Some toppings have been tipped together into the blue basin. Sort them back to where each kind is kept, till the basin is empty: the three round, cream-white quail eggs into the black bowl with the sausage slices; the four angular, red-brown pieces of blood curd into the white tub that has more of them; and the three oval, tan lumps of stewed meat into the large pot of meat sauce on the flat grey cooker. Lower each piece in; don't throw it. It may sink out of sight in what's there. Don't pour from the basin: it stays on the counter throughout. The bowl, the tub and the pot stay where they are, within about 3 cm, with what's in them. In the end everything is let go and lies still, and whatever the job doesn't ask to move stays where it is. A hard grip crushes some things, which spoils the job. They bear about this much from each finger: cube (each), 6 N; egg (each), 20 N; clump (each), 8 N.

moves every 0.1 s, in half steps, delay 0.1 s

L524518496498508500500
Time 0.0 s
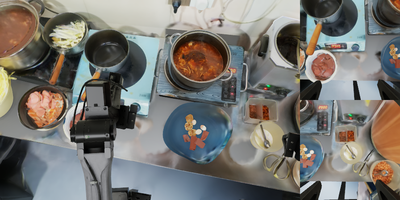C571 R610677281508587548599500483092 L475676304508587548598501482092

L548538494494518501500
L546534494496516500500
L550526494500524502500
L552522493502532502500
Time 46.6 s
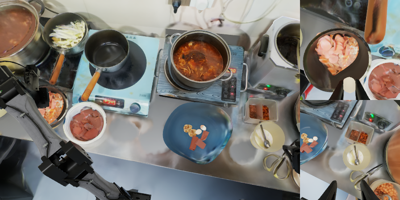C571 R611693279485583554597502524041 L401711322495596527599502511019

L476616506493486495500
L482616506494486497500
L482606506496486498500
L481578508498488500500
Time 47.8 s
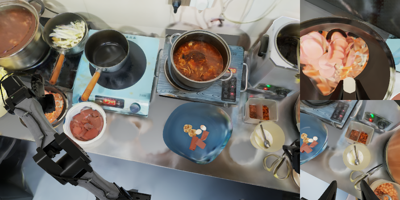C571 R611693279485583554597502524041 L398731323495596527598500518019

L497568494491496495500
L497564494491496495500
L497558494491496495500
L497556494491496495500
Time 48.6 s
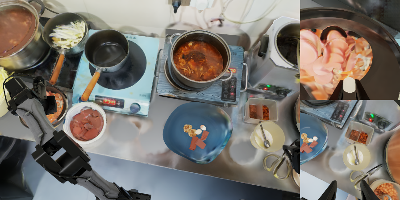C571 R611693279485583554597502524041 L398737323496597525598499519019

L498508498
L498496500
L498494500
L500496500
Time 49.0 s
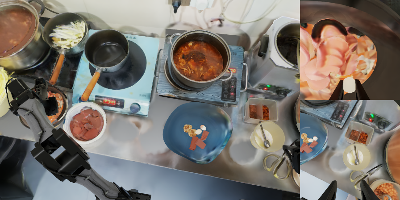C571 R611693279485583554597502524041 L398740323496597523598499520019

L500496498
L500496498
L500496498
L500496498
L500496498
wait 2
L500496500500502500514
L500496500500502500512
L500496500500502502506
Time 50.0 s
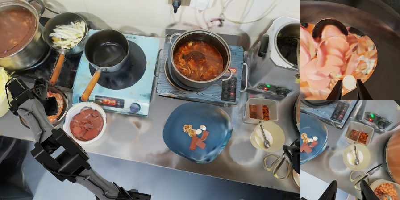C571 R611693279485583554597502524041 L398740323496597523598499520028

hold
hold
hold
R475510508500496500500 L500466500
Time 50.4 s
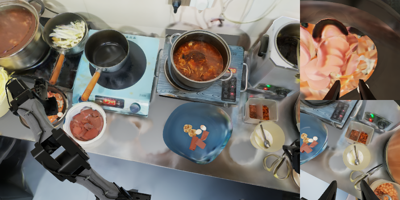C571 R611693279485583554597502524041 L398740323496597523598499520031

R449522517498494500500 L500436500
R442526519498494500500 L500422502
R438520520498494496500 L502402502504500502500
R442516523499494494500 L511398493
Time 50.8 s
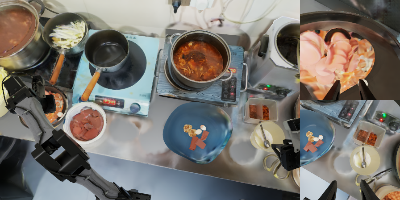C571 R603698281480584550595505530041 L397734324495597525598500521031

R436518526499492494500 L519390488502500500500
R459512518 L517408488
R460514520499498494506 L533410483
R452518522499498494506 L547414482502500498500
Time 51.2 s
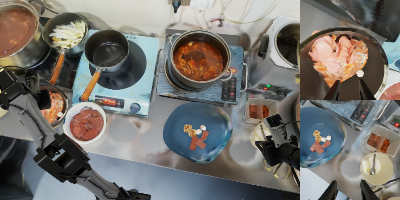C571 R592702285477586546593505537042 L397722324494596526598501521031

R434526526497492494500 L558406481
R458520520 L547420488
R462522526498498496500 L561428488506500499500
R455526530497496494500 L579440487
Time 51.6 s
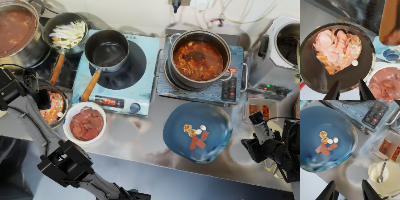C571 R582705287476587543590504543046 L401712321494596527598501521031

R437534532495490494500 L597446479
R456526524498496496500 L577458485
R460524526500498496506 L577470483502500498500
R452524528499496494506 L580484479
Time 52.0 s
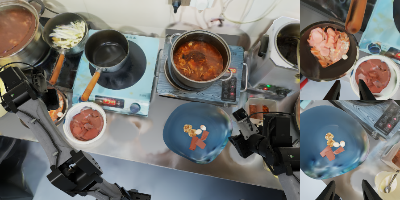C571 R573709290474589538587504549048 L412705318494596529598501519031

R435532532497490494500 L594486475502498498500
R452524526497494494500 L570478492506498501500
R457518530502496496500 L564470494510496503500
R451516537504496496500 L564474494510496503500
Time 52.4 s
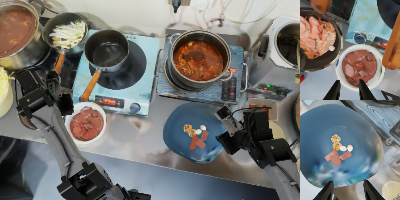C571 R564715293473590533583505555052 L425704314496596527598498519031

R435522540501490494500 L581480489508496503500
R451512537504494496500 L562480496508496503500
R453508540506494495506 L562476496510496505500
R450508543508494497506 L564478494508494503500
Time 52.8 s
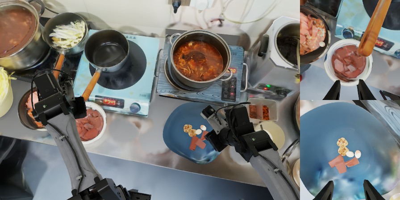C571 R555722295473592527579506561053 L436701311496596529598499518031

R436520546506490495500 L581482487506496503500
R451516539506492497500 L560480493508496503500
R459518536508498497500 L559480489506494501500
R459520538510502499500 L563482486506492501500
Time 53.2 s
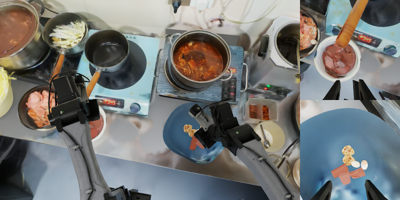C571 R547727298473593523575506566057 L447699309495595531598499518031

R449532539510504499500 L583484481504494502500
R461526534508504499500 L563486482504494502500
R480510528508506499500 L558484479504492502500
R494494523508506501500 L562490474502490500500
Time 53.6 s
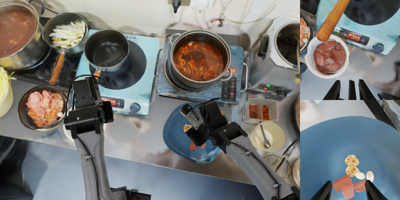C571 R540733301473593524575505566057 L458697307494594535599500517031

R498492518508504499500 L574492471500494500500
R499494516506504499500 L560490473500492500500
R501494512506504497500 L544490476498490500500
R501496510 L536494477498490502500
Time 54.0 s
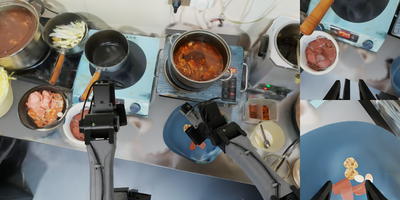C571 R540733302472592526575504566057 L469695304495593536599499516031

R499496508 L534496479496492502500
R496496504 L530494479498492502500
R496496502 L522492482498492502500
R496496502 L519492484500494502500
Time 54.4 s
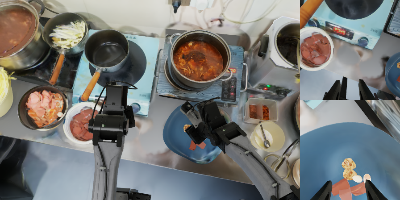C571 R540733303474592528576502565057 L475695303494593535598499518031

R498496504 L517490484
R498496504 L517488486
R498498502 L517490486
L513490487
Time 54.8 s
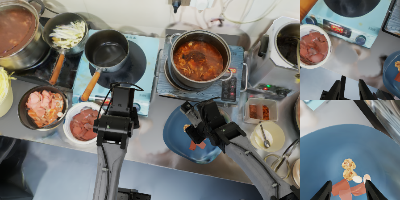C571 R540732303474592528576502565057 L478695302494594535598500518031

L507490489
L503490490
L501488492
L501490492
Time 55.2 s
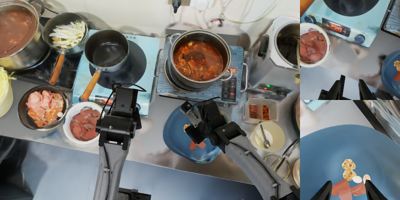C571 R540732303474592528576502565057 L479695301494594535598500519031

L501490492
L501490494
L501490494
L502490498
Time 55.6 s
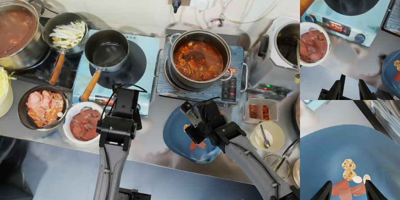C571 R540732303474592528576502565057 L479695300493594534598500520031

L500492500
L500494502
L500496502
hold
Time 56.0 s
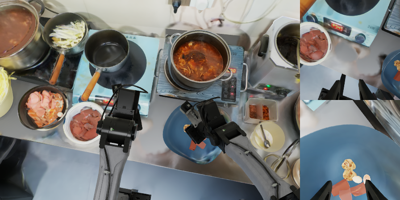C571 R540732303474592528576502565057 L479694300492593535598501520031

hold
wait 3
R496526502498500502495
R493552507498500502495
R493574507498502500495
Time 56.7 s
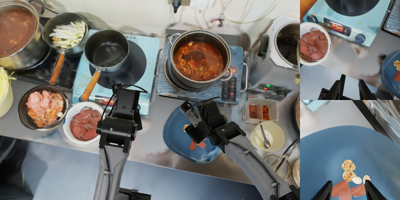C571 R540733304473592529576502565054 L479693300492593535598501520031

R494586501
R494576499
R494562503
R496546504
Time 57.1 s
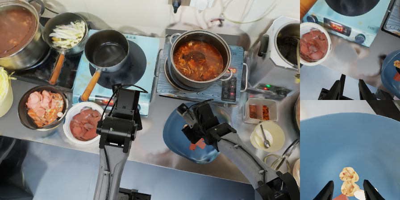C571 R539744305474593527576502565051 L479693300492593535598501520031

R498540502
R502528496500502502495
R503520492498502500495
R503514490498502500495
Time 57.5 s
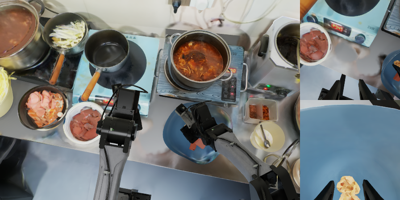C571 R537749306473592529576502565048 L479693300492593535598501520031

R505514490498502500495
R505514488496502500495
R507514485496502498495
R505512488496502498495
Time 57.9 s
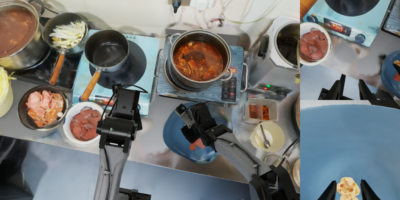C571 R537750306473592530576502564041 L479693300492593535598501520031

R503506492498500498495
R502502496498500500495
R502500498498500500495
R502500500500500500495
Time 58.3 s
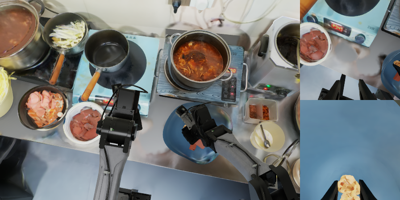C571 R538751305473592529577502564035 L479693300492593535598501520031

hold
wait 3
R504482498
R504462496
R505430493
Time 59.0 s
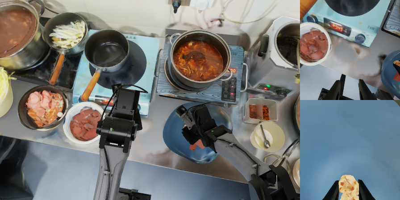C571 R538751305473592528577502564032 L479693300492593535598501520031

R509398491
R508366495
R506350499506500503500
R506388495
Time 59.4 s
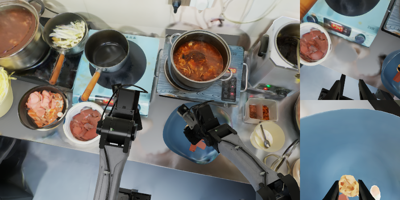C571 R538741304474592528577503564032 L479693300492593535598501520031

R509432489
R509468487
R507474491
R504470500
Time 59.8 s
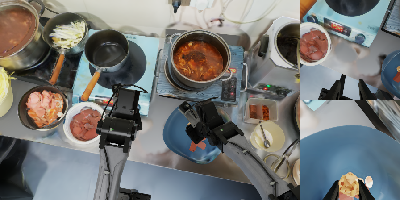C571 R539733303474592527577503564032 L479693300492593535598501520031

R502470502
R501468506
R499472508
R501480506
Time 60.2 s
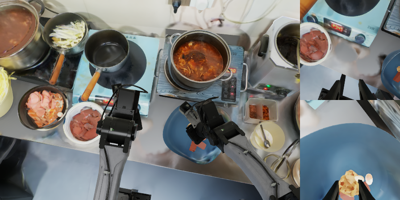C571 R539732302474593526577503564032 L479693300492593535598501520031

R500492504
hold
hold
hold
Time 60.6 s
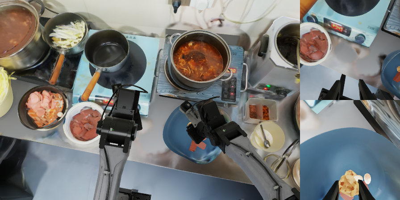C571 R539730303473592528577502564032 L479693300492593535598501520031

hold
R504472526502502502500
R508444549504504504500
R517422577511508509500
R524432584509508511500
R533454581505508510500
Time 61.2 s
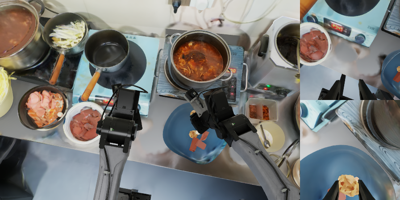C571 R541715313471587539580500561032 L479693300492593535598501520031

R534462583503506510500
R532462587505506512500
R528458592507504511500
R518474589505504512500
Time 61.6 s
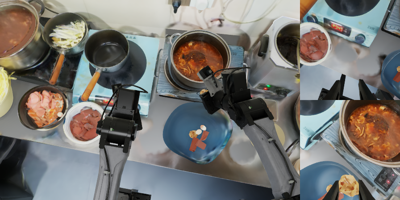C571 R549702329469582549584500554032 L479693300492593535598501520031

R506492584503502510500
R499506578501502510500
R489524581501502510500
R484530588503504510500
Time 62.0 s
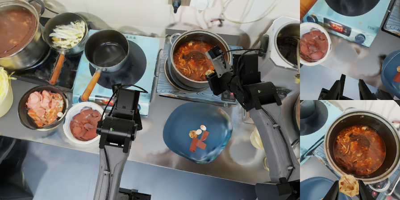C571 R552694343467576556586499551032 L479693300492593535598501520031

R480538590505504512500
R472548593507506511500
R466554595509508513500
R461552602513510513500
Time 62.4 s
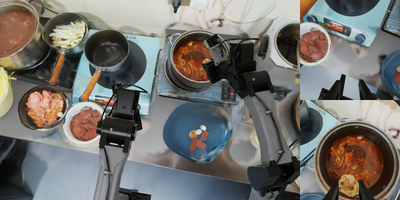C571 R551696355467573559587500549032 L479693300492593535598501520031

R459558602515510513500
R457562598519510512500
R456568596519510512500
R454572591519508510500
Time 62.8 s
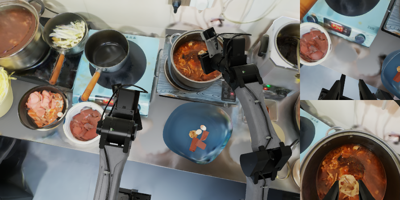C571 R549703367466569564589502545032 L479693300492593535598501520031

R455572584519508508500
R460568572517508509500
R463558562517506507500
R470538549517504507500
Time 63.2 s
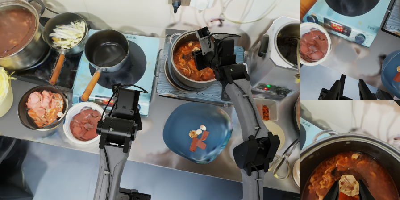C571 R546713376466565568591503542032 L479693300492593535598501520031

R472534543514504505500
R471534537510502503500
R471546535508502503500
R473554531
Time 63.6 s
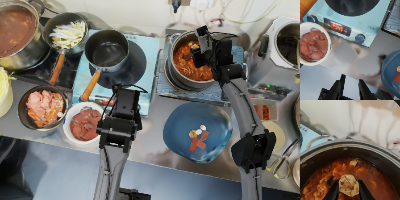C571 R545714380466561572591502541032 L479693300492593535598501520031

R472554525
R472552525
R472546525
R472544525
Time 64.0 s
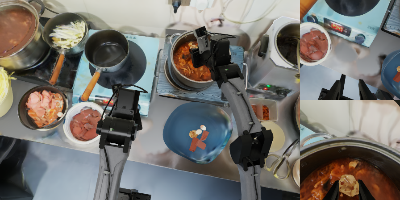C571 R545718382466561571591503541032 L479693300492593535598501520031

R472540523
R474536520
R474532518
R473530516
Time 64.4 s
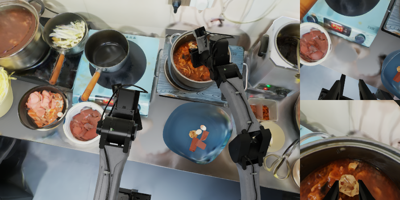C571 R544720383466561572591503541032 L479693300492593535598501520031

R473530514
R475534514
R477532512
R487522507
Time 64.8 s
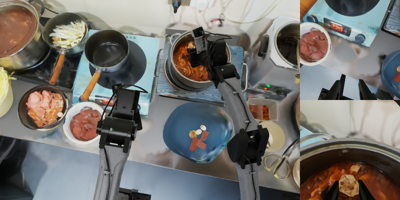C571 R542722384466560572591503541032 L479693300492593535598501520031

R499502506
R505488506
R504490504
R506494499
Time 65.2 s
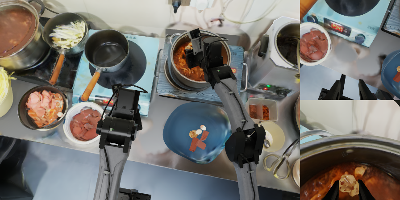C571 R540724385466559573591503541032 L479693300492593535598501520031

R506496499
R504496498
R502496498
R502498498
R502498498
R500498496
R500496496
hold
hold
R500498496
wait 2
R500496498
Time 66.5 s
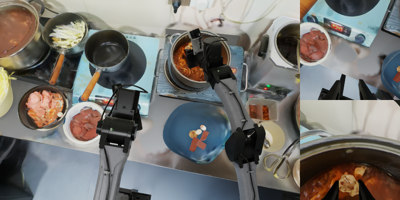C571 R540725385466559573591503541032 L479693300492593535598501520031

R500492498
R500490500
R500490500
R500490500500500500512
R500490500500500500512
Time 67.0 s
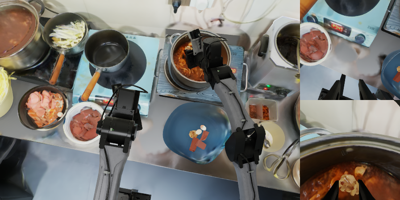C571 R540725385466560573591503541034 L479693300492593535598501520031

R500490500500500500508
R498490500
R498488502
R500492502
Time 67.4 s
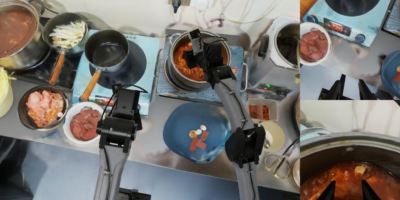C571 R540725385466560572591503541044 L479693300492593535598501520031

R505468488498500498500 L516508501500506500500
R507450471494500497500 L532514501500512500500
R509434463491500495500 L538520501500516500500
R514414455491500495500 L534524501498520500500
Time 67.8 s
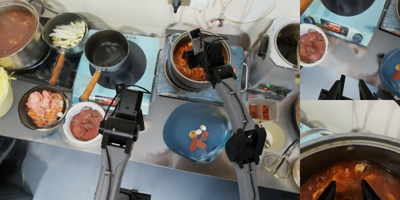C571 R541722383466562570591503541044 L482694300494593536599500516031

R519412448491500495500 L526526500498524500500
R522428438487500493500 L526522500498528500500
R517458448487500493500 L524518498498526498500
R521476444485500491500 L526518498498528498500
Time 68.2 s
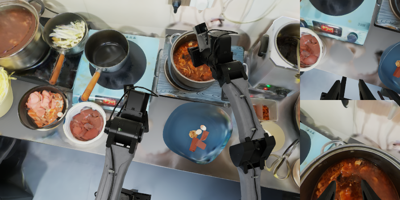C571 R542705376466563570591504541044 L485696300496593536600501506031

R526488437481500490500 L528520497498532498500
R531488425479500488500 L532522497498536498500
R529496439483500489500 L528518497498530498500
R534500435483500489500 L530518497498532498500
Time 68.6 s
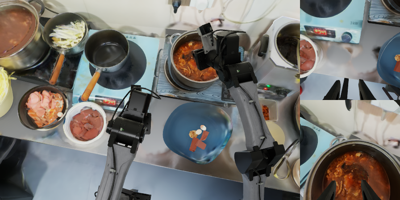C571 R544697367467567567591504541044 L489697300501593536600502493031

R540508430481500490500 L532520497498534498500
R547512419479502490500 L534524495498538498500
R543512438483502491500 L528522495498530498500
R545510440485502491500 L530520495498532498505
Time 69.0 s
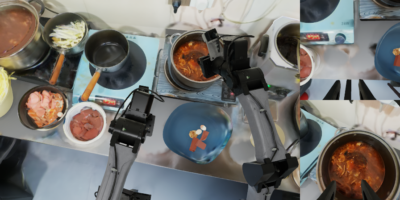C571 R547693358468571563591504541044 L492699300505593535598502481031

R548516435483500489500 L532520497498534496505
R555524423479500488500 L536522497498538496500
R549524437481500490500 L530522495496530498500
R551524437483500491500 L532524495496532498500
